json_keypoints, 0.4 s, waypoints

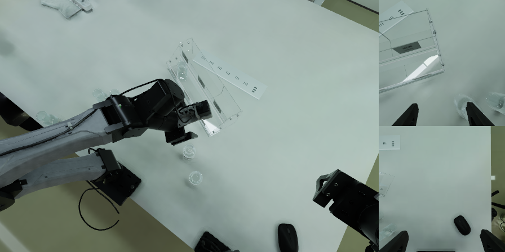R 271 -269 304, 44 1 -90, 0 -100 -1, 92. L 257 82 144, 45 -44 -78, -69 -73 2, 63. Camera 104 -17 698, 25 18 -95, 58 -81 0
{"right": {"points": [217.7, -270.2, 411.5, 270.8, -212.9, 304.6, 271.2, -324.9, 303.4]}, "left": {"points": [202.4, 135.4, 236.7, 228.2, 52.1, 144.3, 285.0, 112.4, 143.0]}}

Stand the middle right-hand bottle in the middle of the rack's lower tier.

{"right": {"points": [217.6, -270.2, 411.5, 270.8, -212.9, 304.7, 271.2, -324.9, 303.4]}, "left": {"points": [96.8, 45.9, 207.5, 113.3, -44.4, 120.0, 175.5, 9.0, 115.2]}}
